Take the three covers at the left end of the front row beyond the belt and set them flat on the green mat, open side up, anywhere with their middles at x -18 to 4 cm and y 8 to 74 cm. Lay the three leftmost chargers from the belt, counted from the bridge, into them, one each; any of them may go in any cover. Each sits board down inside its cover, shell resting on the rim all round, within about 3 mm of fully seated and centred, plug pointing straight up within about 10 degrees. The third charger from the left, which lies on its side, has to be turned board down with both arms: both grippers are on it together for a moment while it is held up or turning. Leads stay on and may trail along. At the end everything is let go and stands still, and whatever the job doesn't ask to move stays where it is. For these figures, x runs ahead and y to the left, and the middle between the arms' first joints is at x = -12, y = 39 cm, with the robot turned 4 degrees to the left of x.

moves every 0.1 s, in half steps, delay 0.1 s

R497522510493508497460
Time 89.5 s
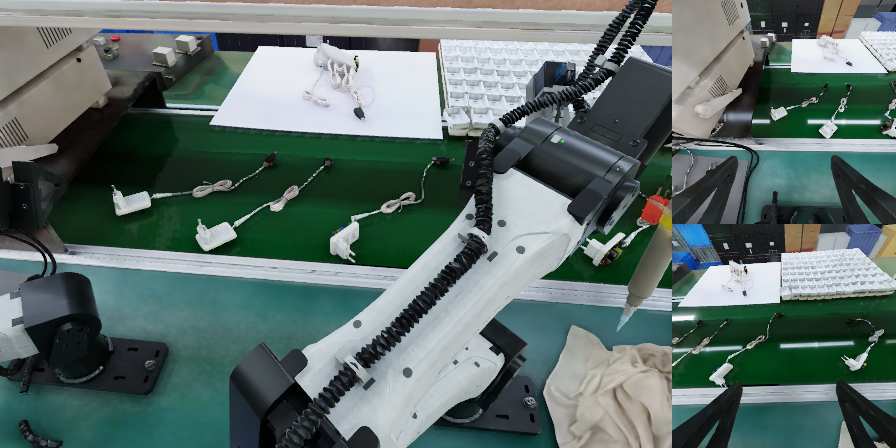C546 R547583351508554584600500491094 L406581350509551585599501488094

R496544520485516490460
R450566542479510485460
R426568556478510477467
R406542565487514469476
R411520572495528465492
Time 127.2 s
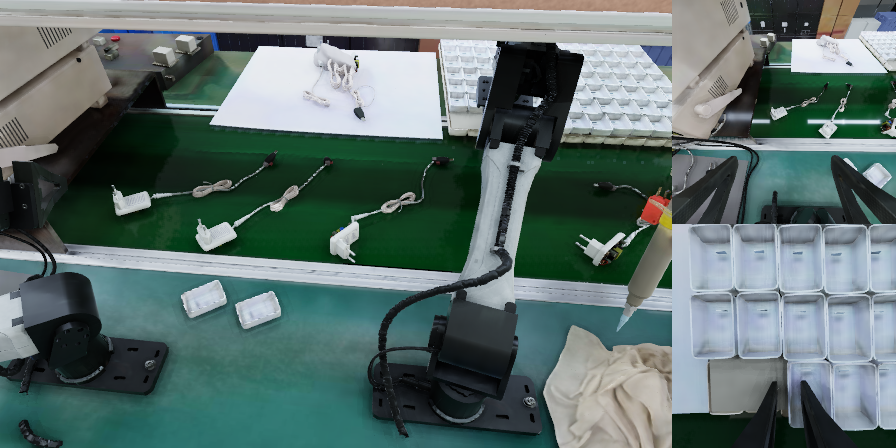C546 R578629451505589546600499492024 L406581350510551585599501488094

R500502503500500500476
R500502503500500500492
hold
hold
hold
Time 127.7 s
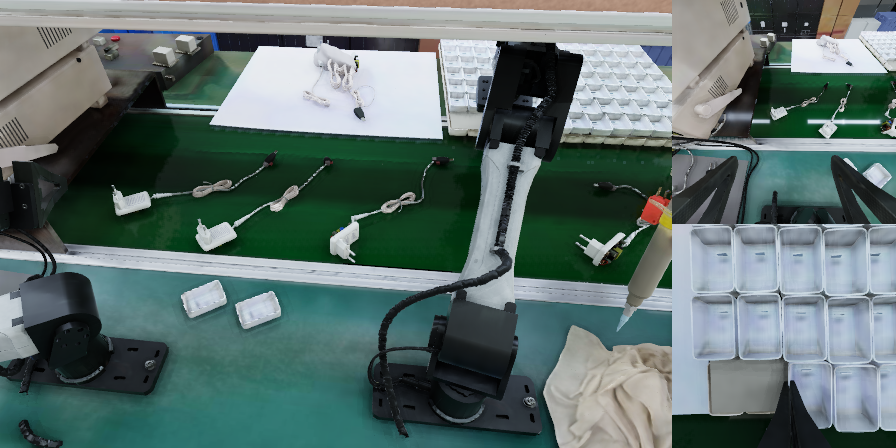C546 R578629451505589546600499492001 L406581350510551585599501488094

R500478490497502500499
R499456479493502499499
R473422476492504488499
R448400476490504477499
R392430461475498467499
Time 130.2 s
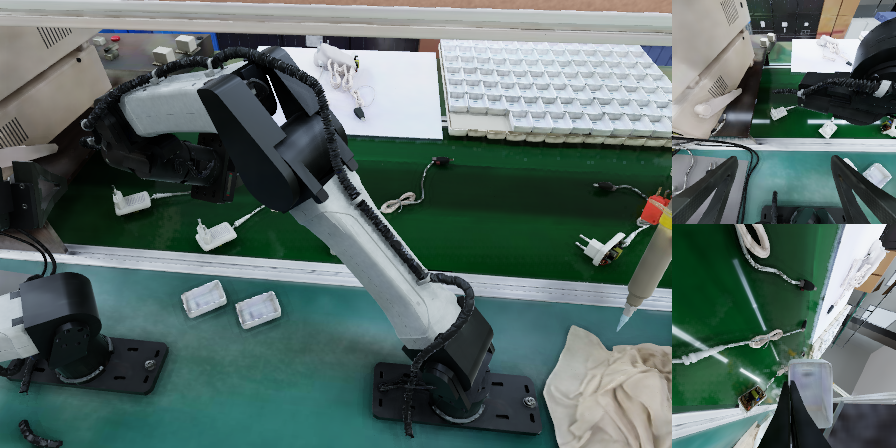C546 R461616385549566557509431572001 L406581350510551585599501488094

R546464370448440520499
R552484401447446524499
R550496417447450527499
R542506426448452530499
R540508429449454531499
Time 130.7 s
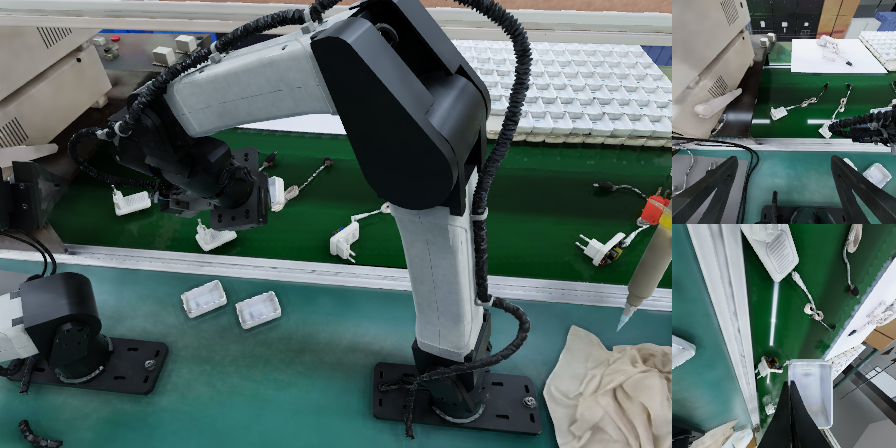C546 R471611360522587544488457590001 L406581350510551585599501488094

R534510427452454533499
R532510423454452535499
R532512420454452537499
R531512417456452539499
R531516412454450540499
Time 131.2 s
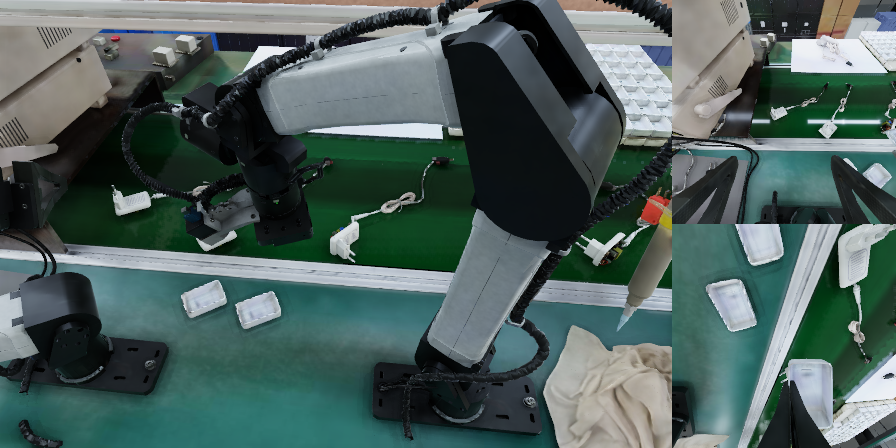C546 R479614348497598518470482594001 L406581350510551585599501488094

R530518406453448545499
R530522403455448549499
R528526399457448553499
R525544399460454550499
R524558404461460545499
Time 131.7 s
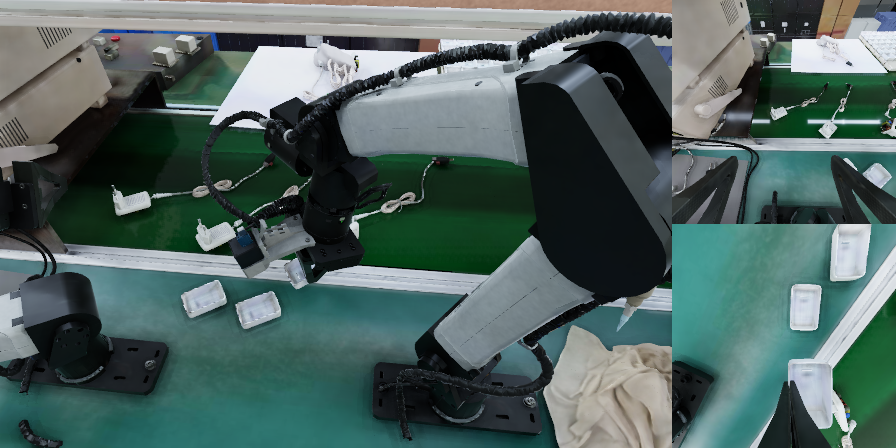C546 R488620334474596487450499587001 L406581350510551585599501488094

R509564432475472537499
R496560461487482528499
R490546481498488519499
R496534489502492510499
R500516490502496507499
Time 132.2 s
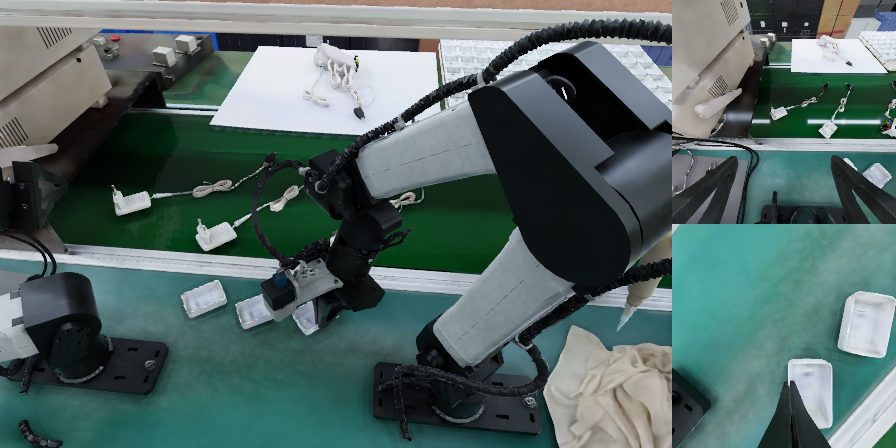C546 R491632326464589471439501579001 L406581350510551585599501488094

R504508485
R508504481
R512504476494498501499
R513504474492498501499
R513506474492498501499
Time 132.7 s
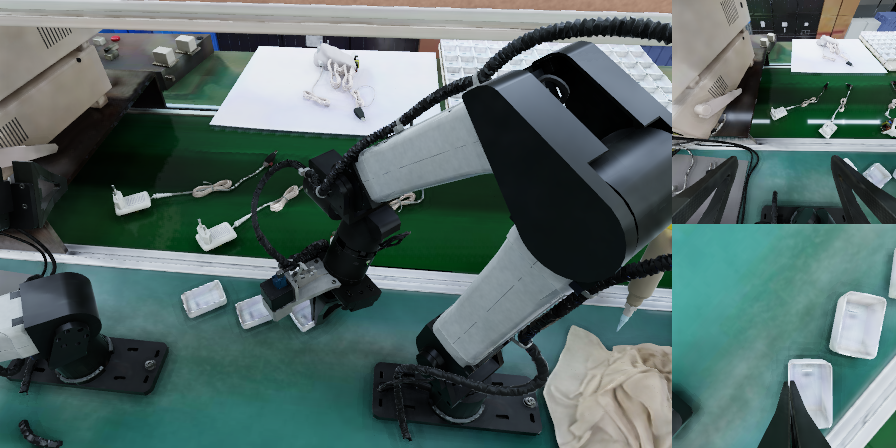C546 R490633328462589474439497579001 L406581350510551585599501488094

R513506474492500501499
R511504473492500501499
R511504473492500501499
R511504473492500501499
R513504474492500501499
R513504472492500501499
R513502472490500500499
R513502472490500500523
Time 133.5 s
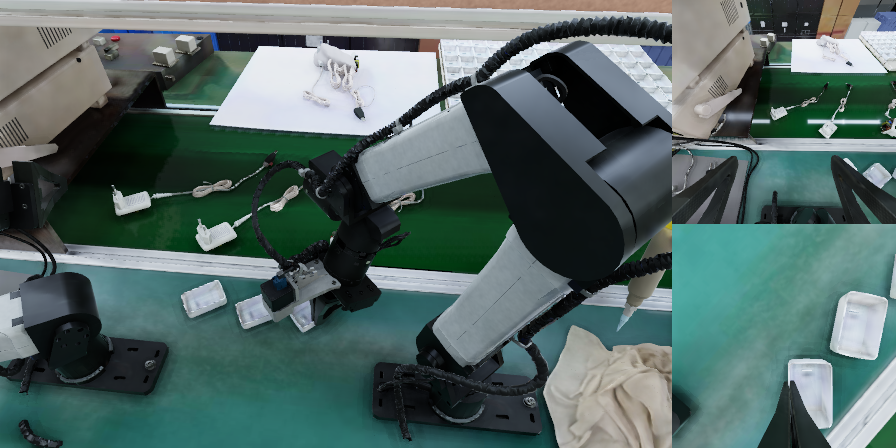C546 R490633328462589474438496579001 L406581350510551585599501488094

R513502474492500501523
R513502474492500501517
R511502473492500501500
R511502473492500501500
R511502473492500501500
R515474476491502495500
R518448478489506491500
R519426505490528490540
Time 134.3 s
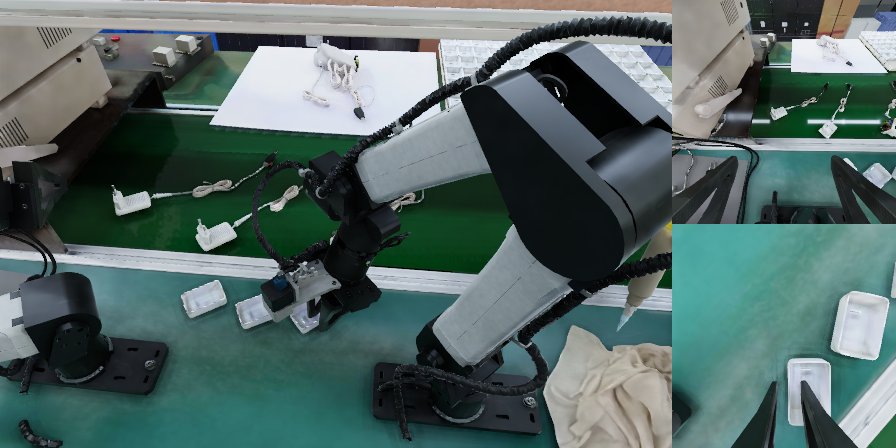C546 R490633328462589474438497579024 L406581350510551585599501488094

R521416528493552489540
R524438553498576490536
R526458573499592492515
R532478578494600488508
R530486586493604489500
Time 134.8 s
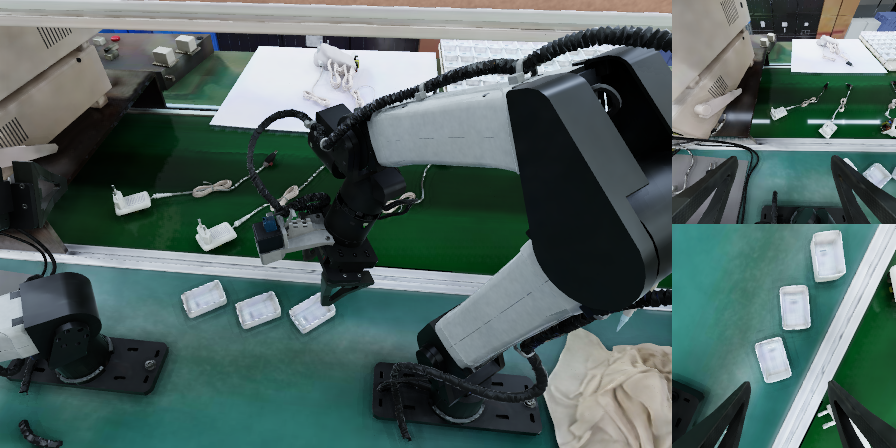C546 R489622339459590488467497594077 L406581350510551585599501488094

R532484593496606492500
R533484596498606493500
R533486589499606494500
R533486586499606494500
R536488586503602497500
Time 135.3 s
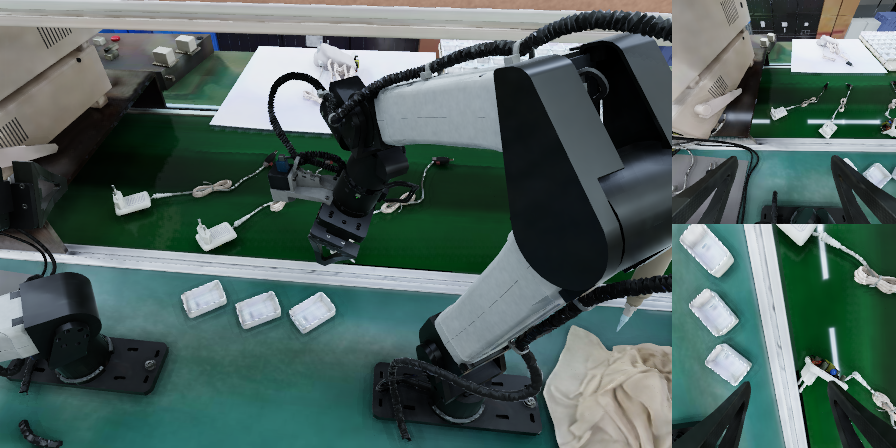C546 R492620355465593510527500596077 L406581350510551585599501488094

R538488590504600498500
R533500568504578498500
R529510544504556498500
R520512519503530500500
R515508510504516501500
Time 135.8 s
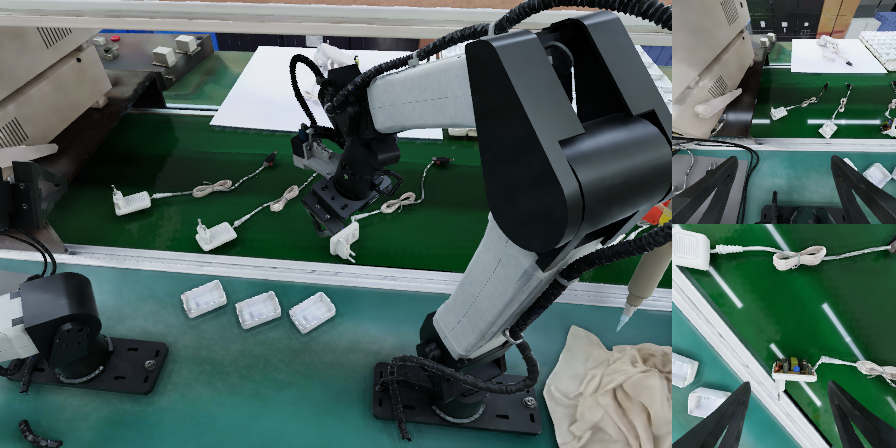C546 R495621368474594523566500575077 L406581350510551585599501488094

R514508501503510500500
R515508497501508498500
R518510494498508499500
R518510494498506499500
R518510494500506497500
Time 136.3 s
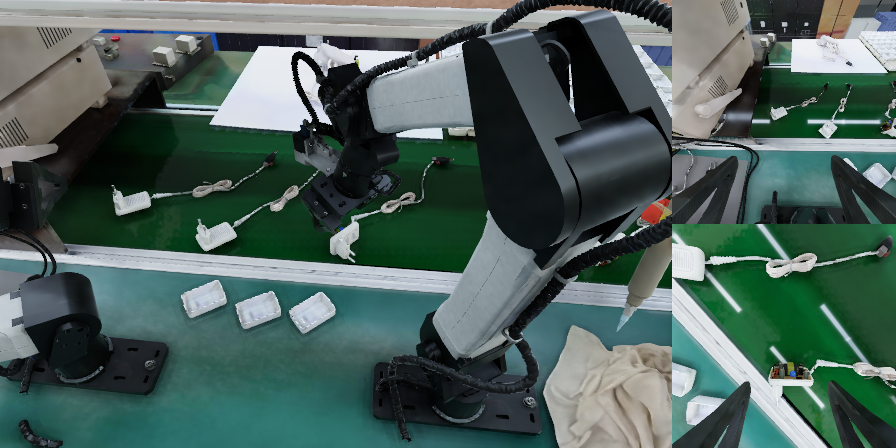C546 R494621369474593525568499574077 L406581350510551585599501488094

R516508493500506497500
R516508493500506497500
R516508493500506497500
R516508493500506497500
R516508493500506497500
R516508493500506497500
R515504494
R510498498
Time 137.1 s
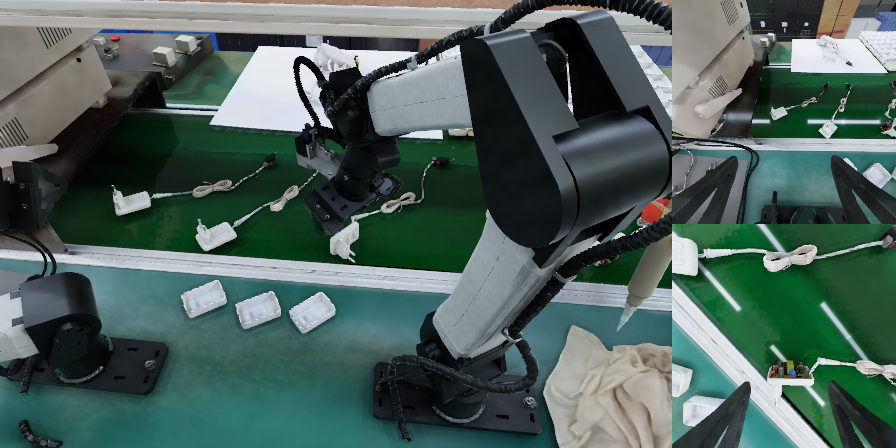C546 R495623369475594524569500573077 L406581350510551585599501488094

R506494499
R503494500
R503492500
R503492500
R503492500
R503492500
R503492500
R502492501
R502492501
R502492501
R505502504509508505500
R508512506515512510500
R509528505509512508500
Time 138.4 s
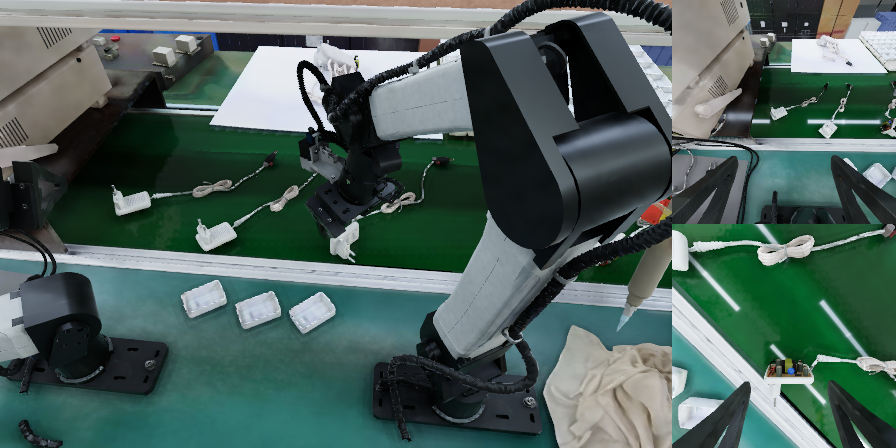C546 R497624368476594525570499571077 L406581350510551585599501488094

R504534508505508504500
R494524513506500502500
R492524507503494500500
R493520502
R493512502
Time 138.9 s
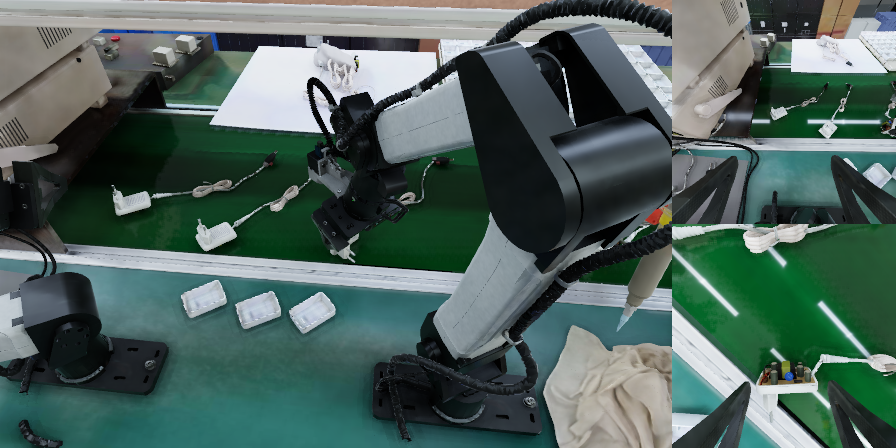C546 R498629368475593528573499568077 L406581350510551585599501488094

R494508501
R496508499
R497508497
R497508497
R497508497
R497508497
R497508497
R497508497
R497508497
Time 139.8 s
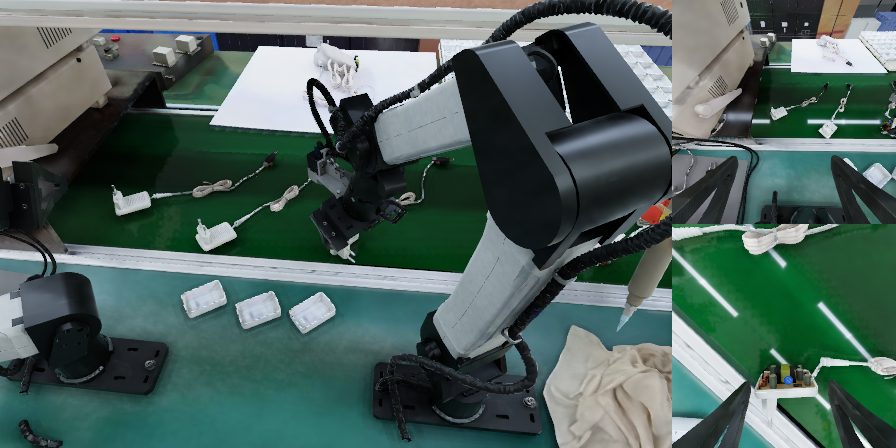C546 R498630368475593529573499568077 L406581350510551585599501488094

R497504497
hold
hold
hold
R498500499500500500460 L500500500500500500460
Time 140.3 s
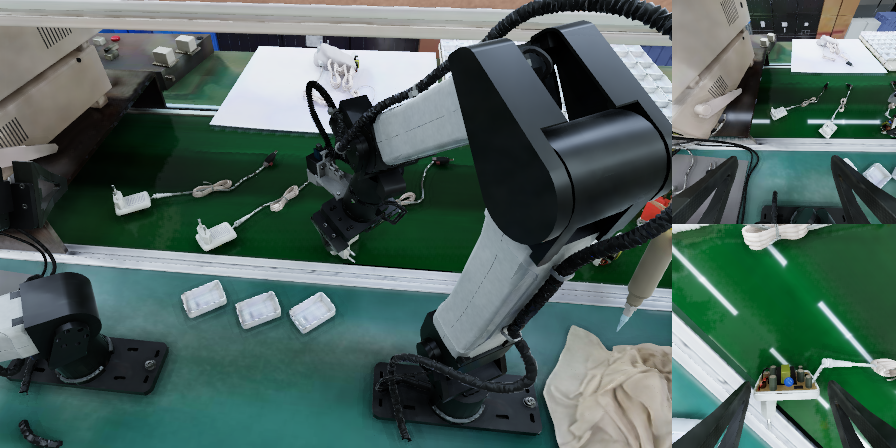C546 R498631368475593528572498569077 L406581350510551585599501488094

R498500499500500500460 L500500500500500500460
R500500500500500500460 L500500500500500500467
R500500500500500500460 L500500500500500500487
R500500500500500500460 L500500500500500500493
hold
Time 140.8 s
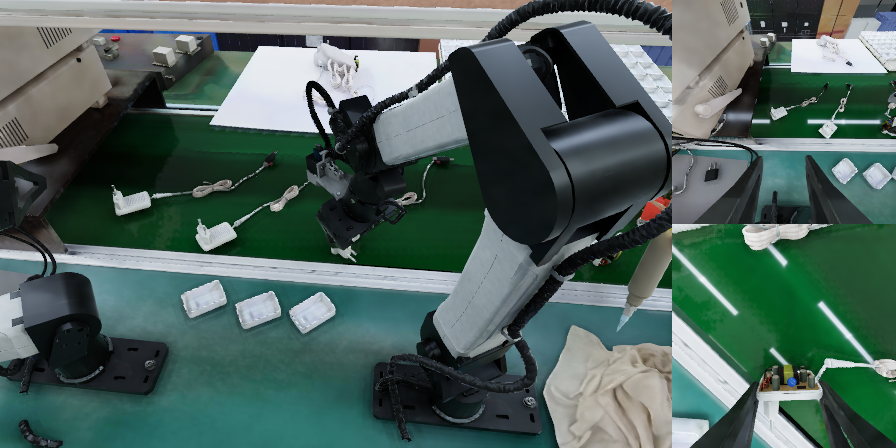C546 R498631368475593528572498569059 L406581350510551585599501488043

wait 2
R499468492496502502490
R500436484492504504490
R485418465475518518490
R471404450464530535490
R463420429449540544490
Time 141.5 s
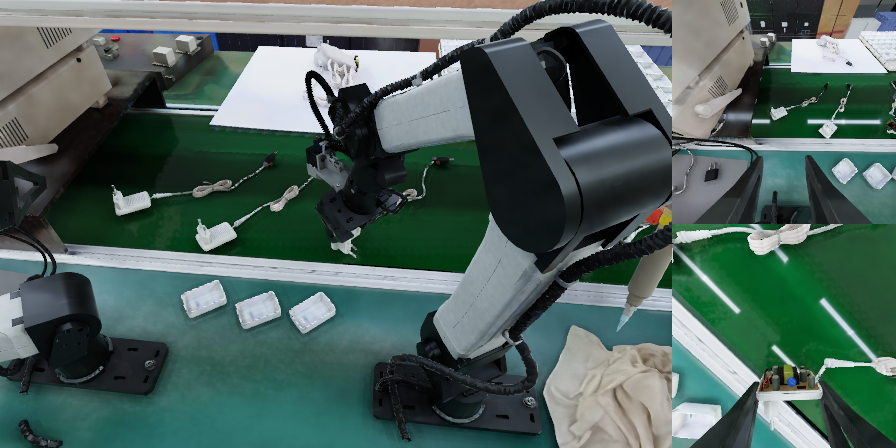C546 R497625367474593525574503567059 L406581350510551585599501488043

R462438410437544546490
R466446403429550546490
R464444404427552546490
R468448397422556539490
R471456389417556533490
